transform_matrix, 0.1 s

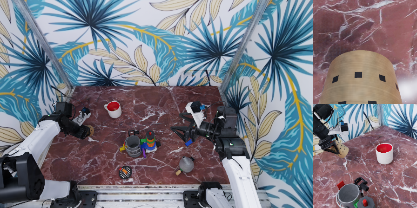R 233 -161 333, 45 86 -25, 85 -50 -17, 84. L 306 316 115, 33 -9 -94, -38 -92 -4, 65. Camera -109 -65 883, 62 -1 -78, 0 -100 1
right matrix: 0.270 0.849 0.453 0.233 0.135 -0.500 0.855 -0.161 0.953 -0.170 -0.250 0.333; gripper: 0.084
left matrix: 0.865 -0.381 0.326 0.306 -0.371 -0.924 -0.094 0.316 0.337 -0.040 -0.941 0.115; gripper: 0.065

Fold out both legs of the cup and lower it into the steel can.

right matrix: 0.373 0.878 0.302 0.205 -0.074 -0.296 0.952 -0.152 0.925 -0.377 -0.046 0.353; gripper: 0.085
left matrix: 0.686 -0.487 0.541 0.354 -0.389 -0.874 -0.293 0.241 0.615 -0.009 -0.788 0.175; gripper: 0.051
